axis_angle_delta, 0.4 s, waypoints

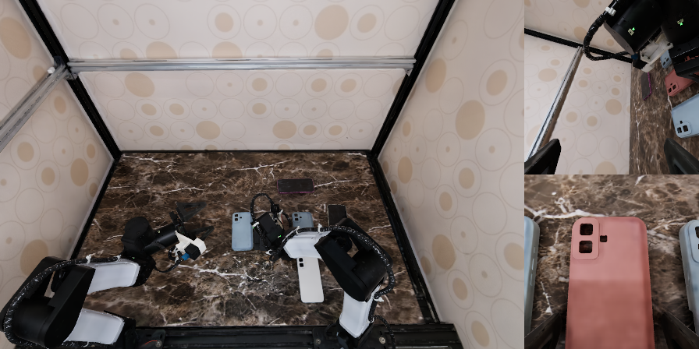R 325 -109 14, 58 0 -81, 0 -100 0, 94. L 295 101 194, 51 -86 -1, -23 -12 -97, 94. Camera -130 -54 900, 64 -2 -77, -1 -100 1

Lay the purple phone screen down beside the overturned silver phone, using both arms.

right position: 0.1 -0.6 4.0; rotation: -0.58 0.79 0.18 1.4; gripper: 9.4
left position: 0.0 0.0 0.0; gripper: 9.5
